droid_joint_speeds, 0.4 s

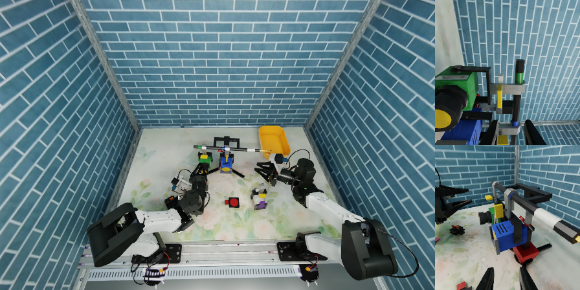R joints 7 67 27 30 -57 -9, 292 -131 210, 44 89 -11, 90 -45 0, 27. L joints -54 76 19 64 -51 -88, 291 120 218, 100 -6 7, -7 7 100, 28. Camera -127 61 877, 64 -2 -77, -2 -100 1

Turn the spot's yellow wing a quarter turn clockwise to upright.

[0.00, 0.00, 0.00, 0.00, 0.00, 0.00, 0.71, 0.00, 0.00, -0.01, 0.01, 0.01, 0.01, 0.70]
